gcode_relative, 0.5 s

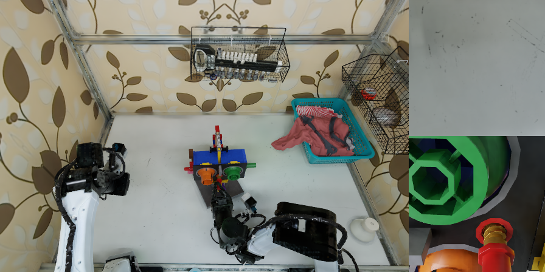R 260 23 142, 99 16 1, 1 0 -100, 31. L 241 332 213, 46 -7 -89, -14 -99 0, 27. Camera -120 54 893, 63 2 -78, 1 -100 -2

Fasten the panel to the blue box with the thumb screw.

T1 G91 G1 X0.6 Y-0.2 Z-0.2 A-46.0 B-2.6 C1.4 S32.3
T2 G91 G1 X0.0 Y0.0 Z0.0 A0.0 B0.0 C0.0 S28.1
